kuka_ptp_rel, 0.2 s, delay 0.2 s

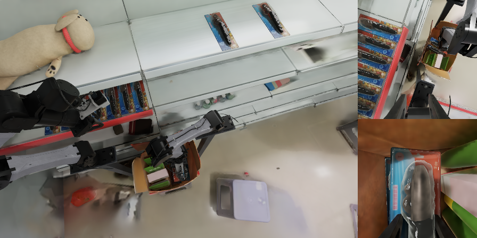R joints 103 181 56 47 -14 -71, -95 -84 -345, -28 13 -95, 11 99 10, 41. L joints -69 49 75 -90 1 1, 55 162 271, 15 -40 -90, -94 -34 0, 30. Camera -233 -52 816, 37 -10 -92, -27 -96 0

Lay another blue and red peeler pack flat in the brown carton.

R: PTP_REL {A1 -0.14, A2 4.44, A3 5.24, A4 1.59, A5 -0.43, A6 -0.51}
R: GRIP(0.0)
L: GRIP(30.0)
